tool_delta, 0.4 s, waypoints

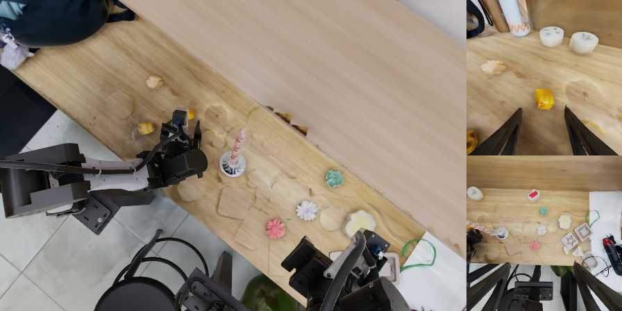R 164 554 -103, 29 88 38, 80 -1 -60, 92. L -132 845 214, 14 49 86, 98 2 -17, 61. Camera 868, 0 99 14, 100 0 0

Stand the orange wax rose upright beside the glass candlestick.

L503502517500516498499
